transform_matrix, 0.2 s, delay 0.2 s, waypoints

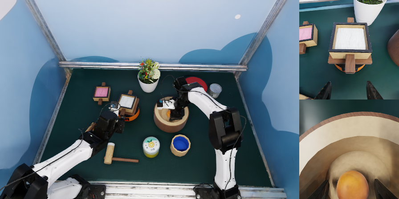R 395 -104 66, 0 34 -94, 100 0 0, 68. L 329 168 131, 80 -16 -58, -20 -98 0, 51. Camera -80 7 901, 56 1 -83, 3 -100 1
right matrix: -0.001 1.000 0.003 0.395 0.939 0.000 0.343 -0.104 0.343 0.003 -0.939 0.066; gripper: 0.068
left matrix: 0.568 -0.199 0.799 0.329 -0.117 -0.980 -0.161 0.168 0.815 -0.002 -0.580 0.131; gripper: 0.051

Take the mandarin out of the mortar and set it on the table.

right matrix: -0.004 1.000 0.007 0.394 0.939 0.002 0.345 -0.104 0.345 0.008 -0.939 0.067; gripper: 0.029
left matrix: 0.564 -0.202 0.801 0.363 -0.117 -0.979 -0.164 0.162 0.817 -0.001 -0.576 0.107; gripper: 0.052
